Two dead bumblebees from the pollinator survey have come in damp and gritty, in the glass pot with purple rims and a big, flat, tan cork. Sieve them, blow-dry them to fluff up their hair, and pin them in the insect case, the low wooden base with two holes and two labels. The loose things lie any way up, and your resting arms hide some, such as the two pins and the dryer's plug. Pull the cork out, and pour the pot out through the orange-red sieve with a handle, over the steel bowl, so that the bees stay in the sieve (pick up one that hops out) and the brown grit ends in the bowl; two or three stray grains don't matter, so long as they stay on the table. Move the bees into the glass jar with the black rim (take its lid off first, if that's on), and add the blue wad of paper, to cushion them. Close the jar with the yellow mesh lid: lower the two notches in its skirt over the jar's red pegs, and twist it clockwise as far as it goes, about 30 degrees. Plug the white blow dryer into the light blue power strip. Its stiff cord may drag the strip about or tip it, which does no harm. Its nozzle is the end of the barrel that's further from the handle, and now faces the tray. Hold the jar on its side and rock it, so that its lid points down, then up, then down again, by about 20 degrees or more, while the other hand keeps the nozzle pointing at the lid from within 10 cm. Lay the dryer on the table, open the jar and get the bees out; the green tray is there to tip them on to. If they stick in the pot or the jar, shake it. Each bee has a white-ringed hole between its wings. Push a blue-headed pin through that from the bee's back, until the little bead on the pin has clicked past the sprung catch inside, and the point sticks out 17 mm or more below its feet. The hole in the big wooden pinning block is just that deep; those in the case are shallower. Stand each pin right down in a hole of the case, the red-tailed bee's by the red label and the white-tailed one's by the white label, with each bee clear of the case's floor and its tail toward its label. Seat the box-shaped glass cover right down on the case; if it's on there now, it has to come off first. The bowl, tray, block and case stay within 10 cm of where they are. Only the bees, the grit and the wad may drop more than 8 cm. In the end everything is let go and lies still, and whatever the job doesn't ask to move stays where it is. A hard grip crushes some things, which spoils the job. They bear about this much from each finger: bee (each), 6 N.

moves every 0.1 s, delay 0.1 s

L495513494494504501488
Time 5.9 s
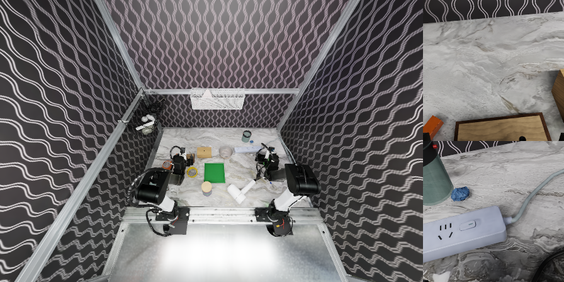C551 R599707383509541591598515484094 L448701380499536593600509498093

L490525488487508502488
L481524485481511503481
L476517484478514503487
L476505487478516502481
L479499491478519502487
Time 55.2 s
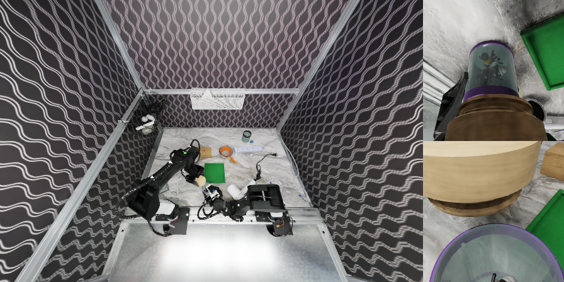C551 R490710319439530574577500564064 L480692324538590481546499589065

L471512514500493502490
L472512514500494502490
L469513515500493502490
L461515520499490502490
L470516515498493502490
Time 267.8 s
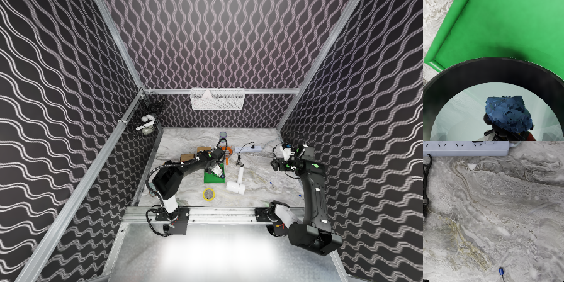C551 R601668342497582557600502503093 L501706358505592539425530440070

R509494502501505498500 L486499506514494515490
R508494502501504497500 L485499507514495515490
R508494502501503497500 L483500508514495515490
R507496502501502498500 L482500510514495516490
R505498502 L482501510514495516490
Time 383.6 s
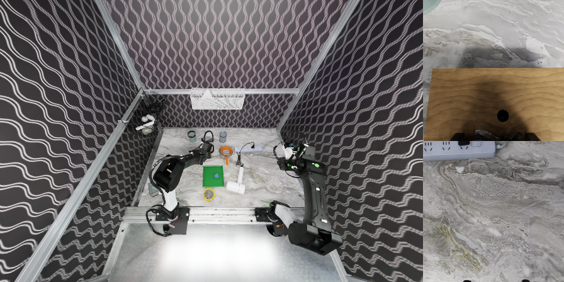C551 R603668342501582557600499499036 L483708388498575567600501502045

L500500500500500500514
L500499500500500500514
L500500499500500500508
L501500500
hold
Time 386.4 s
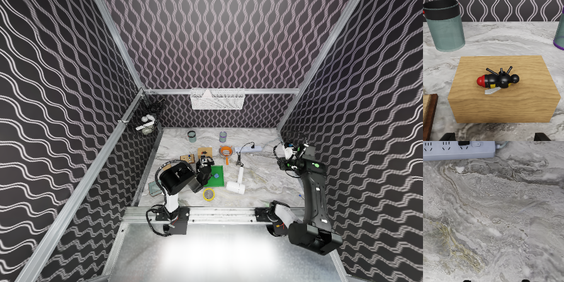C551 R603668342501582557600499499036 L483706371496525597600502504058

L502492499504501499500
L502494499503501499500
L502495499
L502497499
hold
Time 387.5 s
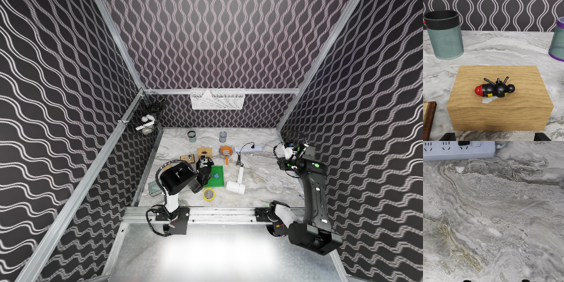C551 R603668342501582557600499499036 L484704372497521598600501503058

L503502530
L504500526
L504500523
L504500520
L505499517
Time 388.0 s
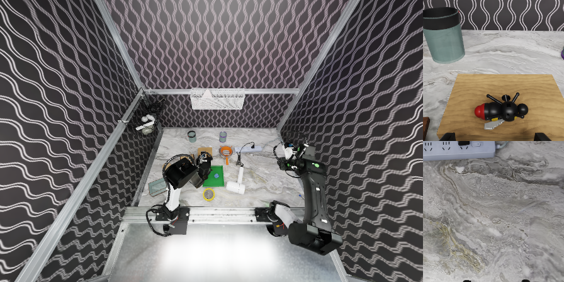C551 R603668342501582557600499499036 L483707381495522597600502505058

L505499516
L504499515
L503499515501502499500
L503499515
L503499514
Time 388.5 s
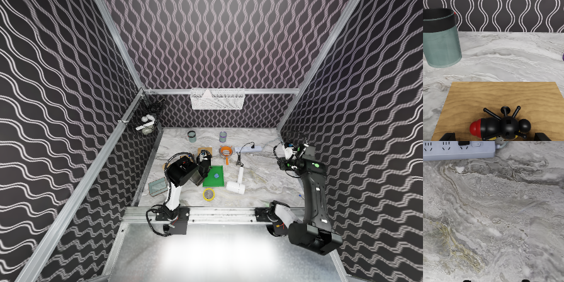C551 R603668342501582557600499499036 L483707385495522598600501504058

L503500511
L503501508
L503501506
L503501506
L502501506
L502501506
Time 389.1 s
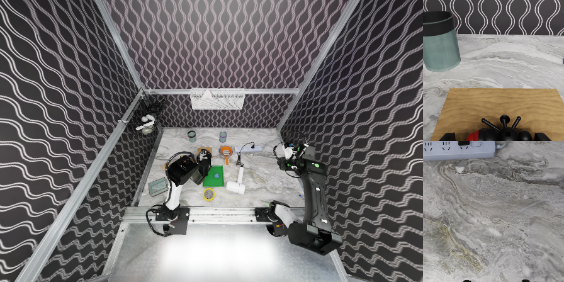C551 R603668342501582557600499499036 L483707387496521598600501504058

L502501505
L502501502
L501502501
L500502500
hold
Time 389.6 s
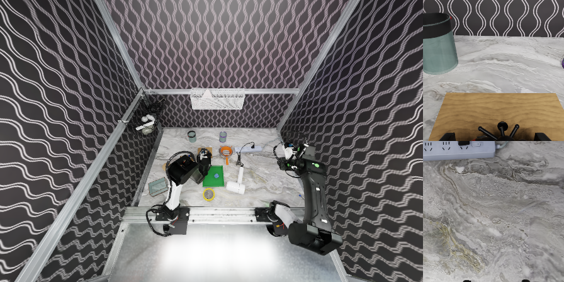C551 R603668342501582557600499499036 L483707388497520598600500503058

hold
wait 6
L500501500499500500485
L500501500499500500485
L501502499499500500492
L501502498
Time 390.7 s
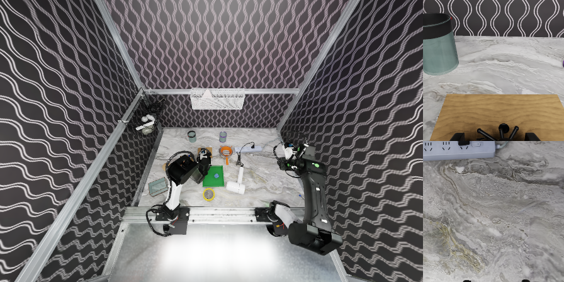C551 R603668342501582557600499499036 L483707388496520598600501504045

L501502498
L501502498
L501497494
L500493490
L500478482
L502463474
L502464479
L499470490504498498500
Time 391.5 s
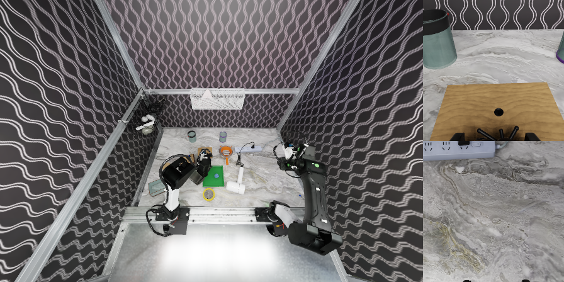C551 R603668342501582557600499499036 L485703383499525597600502500045

L494486497503496499500
L492494498502496500500
L493489499504496499500
L493487500505496498500
L495486500506497498500
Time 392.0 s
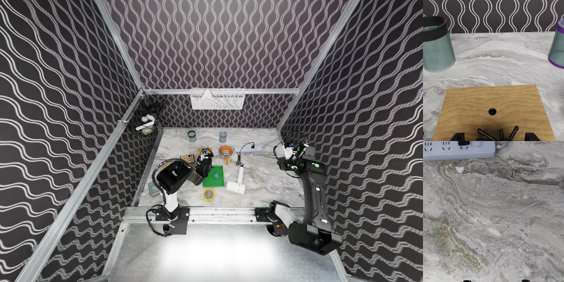C551 R603668342501582557600499499036 L485701381499526597600503500045

L497486501506498497500
L499487501505499497500
L500489501503499498500
L501493501
L501498501
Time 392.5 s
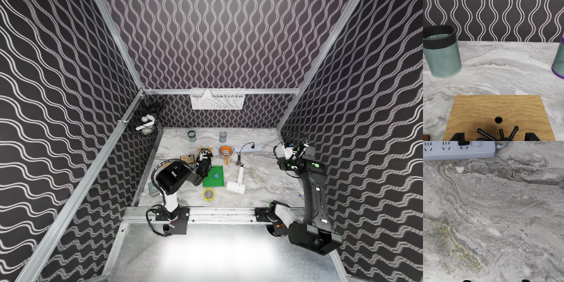C551 R603668342501582557600499499036 L484697381497521598600500503045

L502502501
L502502501
L502503501
L501502501
L501502501
L502502501
L502502500
L501502500
L500503500
L500502500
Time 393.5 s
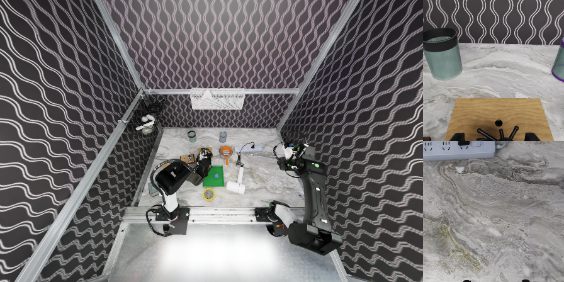C551 R603668342501582557600499499036 L484697381496521598600500504045

L501502500
L501502500
hold
L500505501497504507500
L501508501495506514500
L501506502492509520500
L499502503491510523500
L498497504491511524500
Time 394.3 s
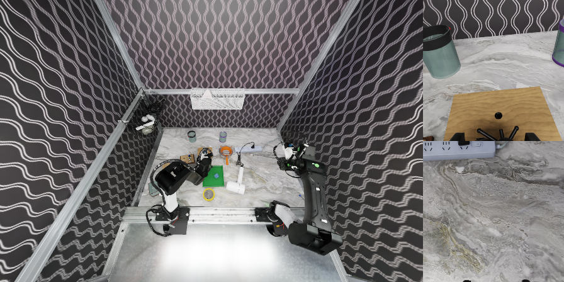C551 R603668342501582557600499499036 L485700381499526596599513498045

L499492503492512523500
L500492503492512523500
L500494502491512524500
L499496502490512525500
L498495502490512525500
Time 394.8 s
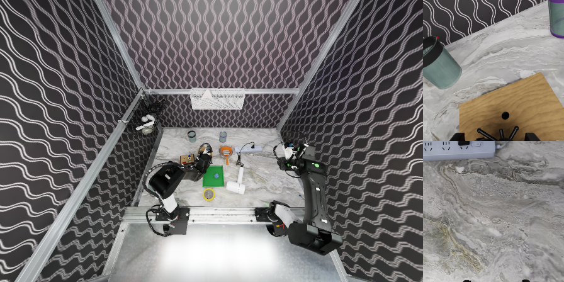C551 R603668342501582557600499499036 L484698383502537593590540483045

L497495502490512525500
L497495502490512524500
L497496501490512524500
L497496501490512524500
L497495501491511524500
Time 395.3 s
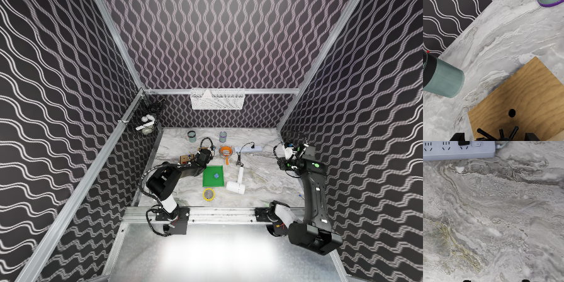C551 R603668342501582557600499499036 L485698385501550587568563463045

L496494502491511524500
L496495502491511524500
L495497503490511524500
L494500502490511525500
L494504502489511525500
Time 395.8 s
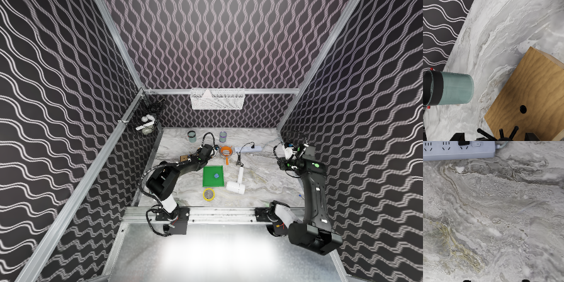C551 R603668342501582557600499499036 L485695387498556583545574451045

L495508501488511526500
L495509501488511527500
L494508501488510527500
L493506501489510527500
L492506501489510527500
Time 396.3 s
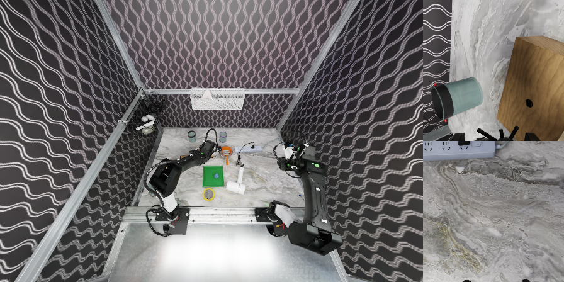C551 R603668342501582557600499499036 L485695389492564576515576437045

L493506501489510527500
L493506501489510527500
L493507501489510527500
L492507500490510528500
L493507500490510528500
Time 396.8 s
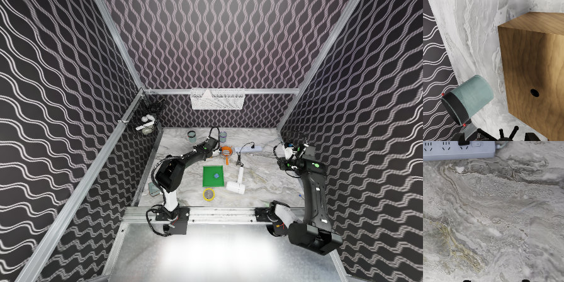C551 R603668342501582557600499499036 L485696391482569571484569429045

L494506500490510528500
L494505501489510527500
L494505501489510527500
L493505500489510528500
L493506499489510528500
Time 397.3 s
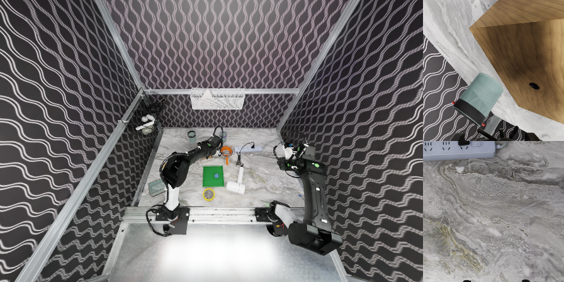C551 R603668342501582557600499499036 L485697394471569567456552427045

L493507499489510529500
L493506499489510529500
L493506499490510529500
L493506500490510529500
L494506500489510529500
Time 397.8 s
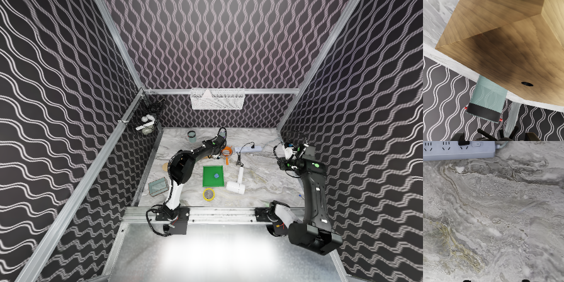C551 R603668342501582557600499499036 L485699395460565564434528430045

L495509501490508526500
L496512500492507523500
L495510498494505517500
L494510497496503512500
L494508497497501508500
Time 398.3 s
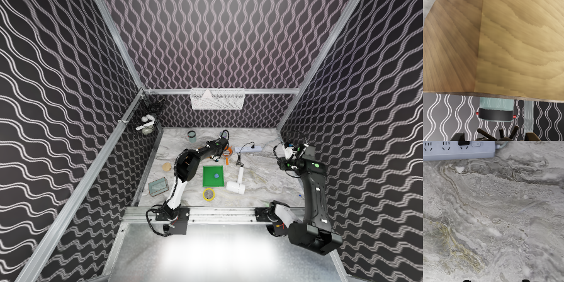C551 R603668342501582557600499499036 L486702397452561563423506436045

L495510497498500506500
L495513497498499506500
L495515496499499505500
L495515496499499505500
L495512496499500504500
